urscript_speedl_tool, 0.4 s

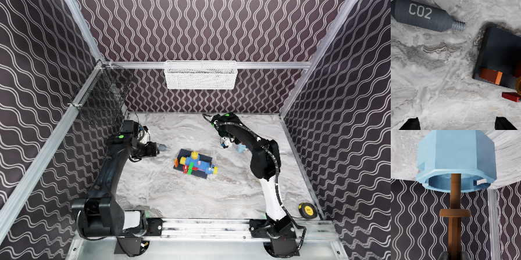R 272 724 529, 76 58 29, -34 -2 94, 9. L -221 702 406, 25 91 34, 97 -26 0, 65. Camera 890, 0 79 62, 100 0 0

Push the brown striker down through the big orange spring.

speedl(in_tool([0.020, 0.009, 0.013, -0.01, 0.00, 0.02]), a=5) # right
rq_move(255) # right
speedl(in_tool([0.000, 0.000, 0.000, 0.00, 0.00, 0.00]), a=5) # left
rq_move(77) # left
